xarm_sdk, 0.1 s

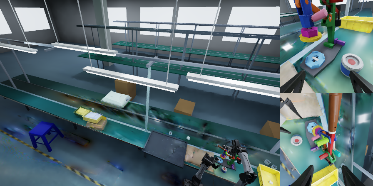R 356 -162 321, 49 -7 -87, 83 -28 49, 55. L 334 -80 85, 47 -86 -21, -88 -47 -6, 85. Camera -861 589 1754, 80 25 -54, 30 -95 0
right.set_servo_cartesian([356.0, -161.6, 321.0, 150.7, -4.3, 73.9])
right.set_gripper_position(510)
left.set_servo_cartesian([333.7, -80.2, 84.7, -164.7, -77.4, -77.1])
left.set_gripper_position(788)

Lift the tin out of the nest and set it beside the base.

right.set_servo_cartesian([355.9, -164.4, 327.5, 148.9, -4.4, 73.0])
right.set_gripper_position(515)
left.set_servo_cartesian([338.2, -75.3, 91.6, -162.0, -77.4, -78.9])
left.set_gripper_position(792)
